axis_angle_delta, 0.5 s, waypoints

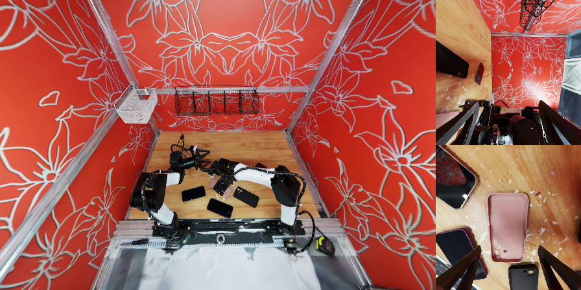R 221 28 51, 12 15 -98, 82 -57 1, 94. L 334 111 197, 32 -95 0, 1 0 100, 94. Camera -142 51 867, 65 0 -76, -1 -100 -1

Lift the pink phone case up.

right position: 0.0 0.2 -2.9; rotation: 0.69 0.01 -0.72 0.7
left position: 0.0 0.0 0.0
